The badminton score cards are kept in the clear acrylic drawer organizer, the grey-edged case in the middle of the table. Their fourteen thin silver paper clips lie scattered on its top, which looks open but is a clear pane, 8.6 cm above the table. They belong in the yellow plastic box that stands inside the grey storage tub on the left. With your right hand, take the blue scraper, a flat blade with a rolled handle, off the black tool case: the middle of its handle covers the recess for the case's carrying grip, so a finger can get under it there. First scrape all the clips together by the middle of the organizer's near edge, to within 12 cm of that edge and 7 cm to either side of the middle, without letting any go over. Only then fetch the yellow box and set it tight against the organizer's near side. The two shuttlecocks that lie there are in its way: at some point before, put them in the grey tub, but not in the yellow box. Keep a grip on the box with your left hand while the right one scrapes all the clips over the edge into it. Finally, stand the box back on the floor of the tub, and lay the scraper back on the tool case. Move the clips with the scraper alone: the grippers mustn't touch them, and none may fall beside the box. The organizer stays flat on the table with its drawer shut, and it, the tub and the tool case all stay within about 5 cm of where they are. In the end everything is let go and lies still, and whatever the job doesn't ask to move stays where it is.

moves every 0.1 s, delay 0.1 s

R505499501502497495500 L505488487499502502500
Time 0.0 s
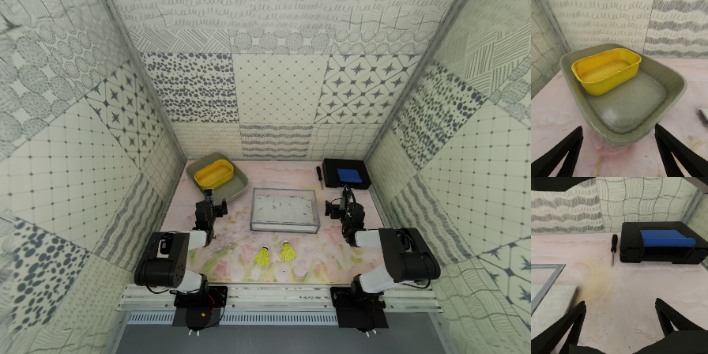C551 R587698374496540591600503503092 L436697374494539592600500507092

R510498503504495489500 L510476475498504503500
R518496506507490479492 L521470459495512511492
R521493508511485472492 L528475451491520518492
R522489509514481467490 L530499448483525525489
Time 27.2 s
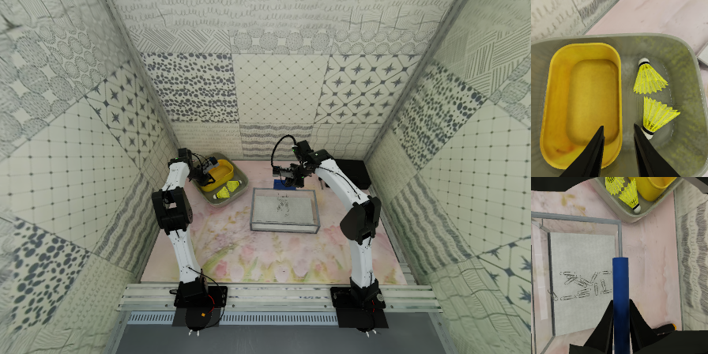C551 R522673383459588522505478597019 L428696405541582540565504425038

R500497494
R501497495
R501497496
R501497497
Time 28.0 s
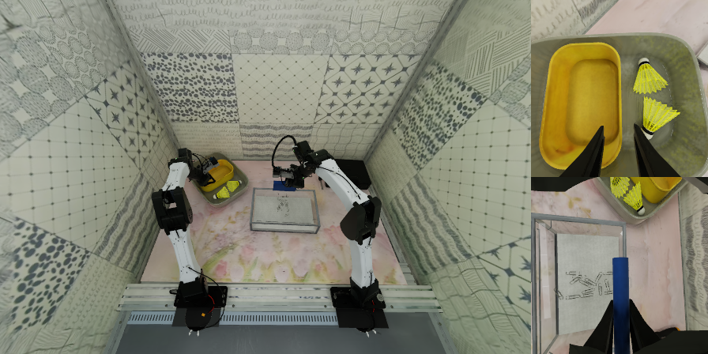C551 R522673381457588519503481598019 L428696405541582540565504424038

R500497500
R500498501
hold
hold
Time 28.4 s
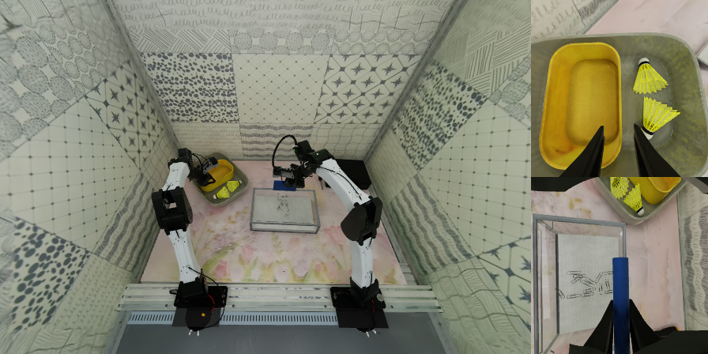C551 R522672381457588519503480598019 L428696405541582540565504424038

hold
R495507500504500499490
R491513498508500499490
R493516498507501498490
R494511502506501498490
R495512504502501498490
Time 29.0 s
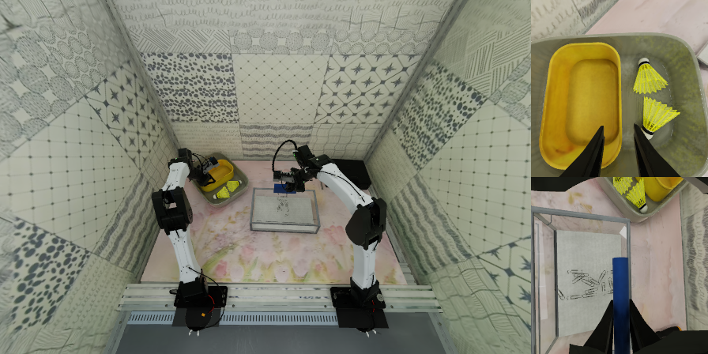C551 R522676379458588522503477597019 L428696405541582540565504424038

R499516503500502497490
R503522495495502494490
R506530489491502492490
R507532479489502491490
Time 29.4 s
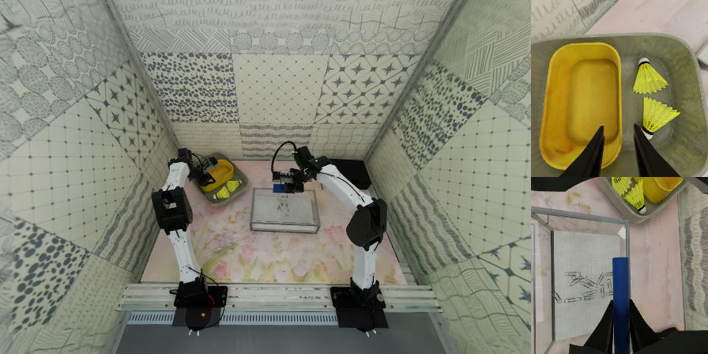C551 R522676379458588523503476597019 L428696405541582540565504425038

R508534469488502491490
R507533460488502491490
R507532453487502491490
R506531450487502491490
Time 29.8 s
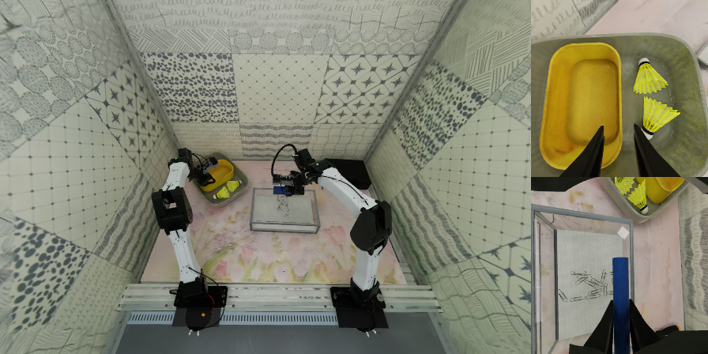C551 R522676375458587524503474597019 L428696405541582540565504425038

R505531450487502491490
R505530451488502491490
R505530452488502491490
R504525467491502493490
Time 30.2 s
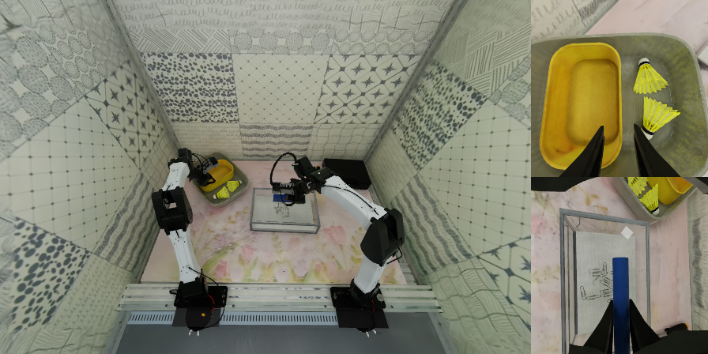C551 R522676364458588524503475597019 L428696405541582540565504425038

R503520481493502494490
R502516494495502496490
R500512499497502497490
R498509502499502498490
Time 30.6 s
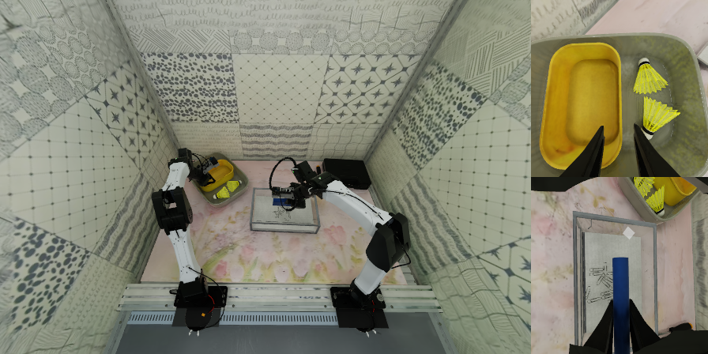C551 R521676360458588523503476597019 L428696405541582540565504425038

R496505506501502499490
R496505506
R496505505
R497505505
R497505505
R497505505
R497505505
R497505504
R497505503
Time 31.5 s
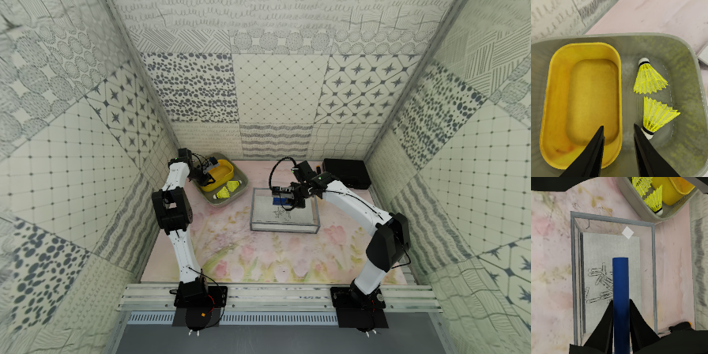C551 R521676360459588524504475597019 L428696405541582540566504425038

R497505502
R498504502
R500504501
R500504500
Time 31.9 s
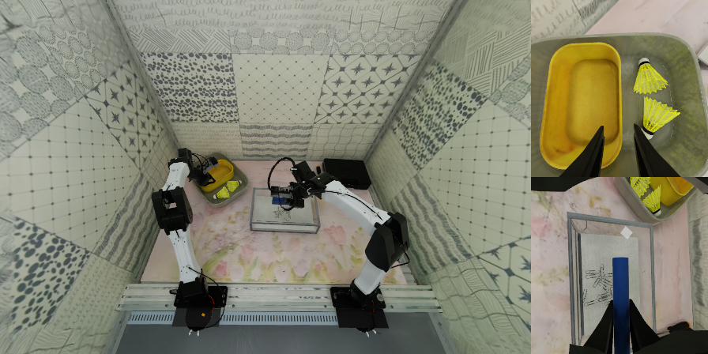C551 R520677361459587526504474596019 L428696405541582540566504425038

R501504499
R501504499
R501504499
R501504499
R501504498
R501504498
R501504498 L502510504
R501504498 L505519507
R501503498 L506527508
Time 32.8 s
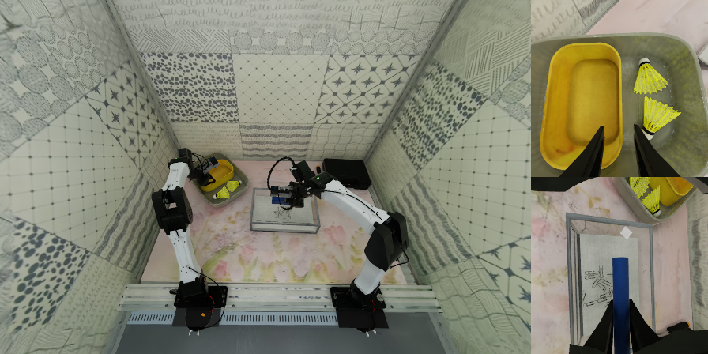C551 R520677361459587526504474596019 L428696405541582540566504425038

R501503498 L507533508
R501503498 L504536507
R501503498 L500539505
R501503498 L499533503
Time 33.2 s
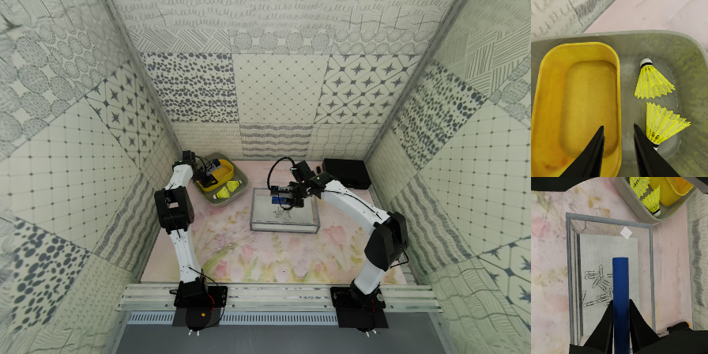C551 R520677361459587526504474596019 L431701407541581541565506424038

R501503498 L498525503
R501503498 L498517503498500500485
R501503498 L499514503498500500485
R501503498 L499515502498500500470
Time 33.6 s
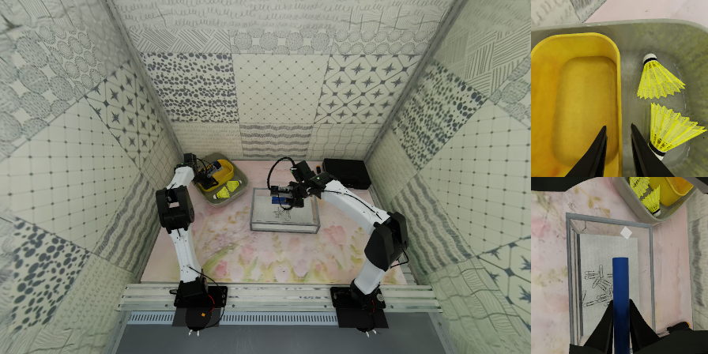C551 R520677361459587526504474596019 L430705407541582541565506425027

R501504498 L499515502498500500477
R501503498 L499512501498500500492
R501503498 L499511501
R501503498 L499511500
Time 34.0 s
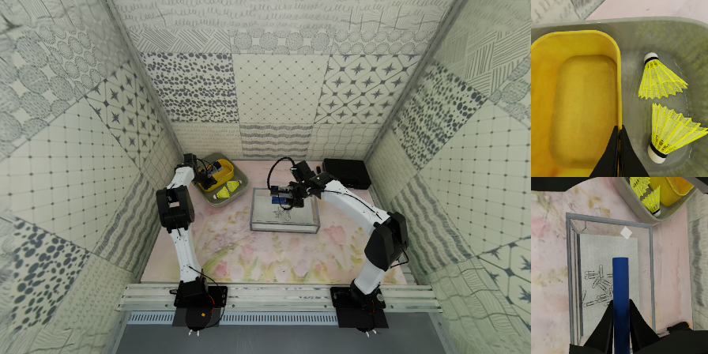C551 R520677361459587526504474596019 L430705407541582541565505425004

R501503498 L499511500
R501503498 L499511499
R501503498 L500511498
R501503498 L500511498
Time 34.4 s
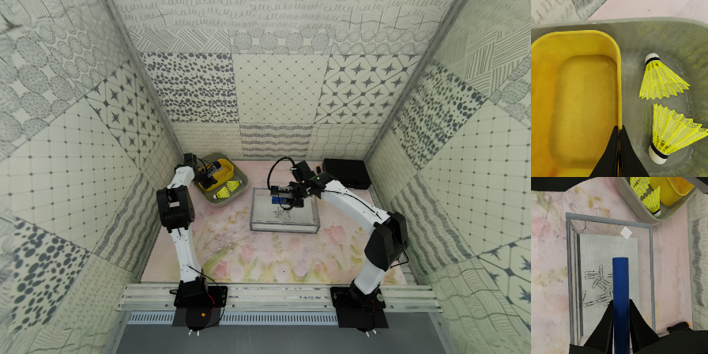C551 R520677361459587526504474596019 L430705408541581541566505425004

R501503498 L500511498
R501503498 L500511498
R501503498 L500510498
R501503498 L500511498
R501503498 L500511498
R501503498 L501495496
R501503498 L502479495
R501503498 L505454491
R501503498 L507429488
R501503498 L514425469501504500498
